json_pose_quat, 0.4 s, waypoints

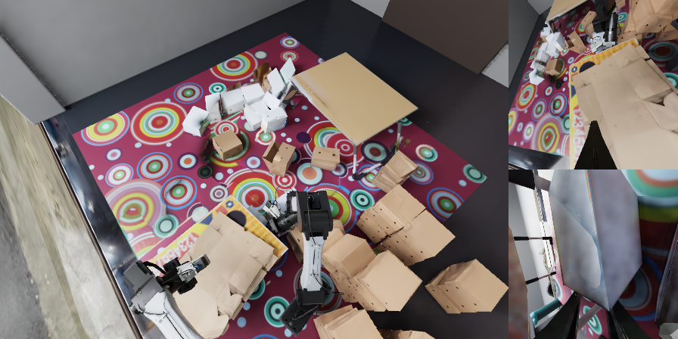R 292 -264 111, 36 61 -71, -20 -69 -70, 34. L 347 37 369, 13 -75 -65, -91 17 -37, 0. Camera 85 36 1260, 35 -37 -86, -72 -69 0
{"right": {"position": [0.292, -0.264, 0.111], "rotation": [0.360, -0.909, 0.161, -0.135], "gripper": 0.034}, "left": {"position": [0.347, 0.037, 0.369], "rotation": [0.181, 0.522, -0.743, 0.378], "gripper": 0.000}}

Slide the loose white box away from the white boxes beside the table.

{"right": {"position": [0.321, -0.265, 0.107], "rotation": [0.366, -0.897, 0.207, -0.136]}}
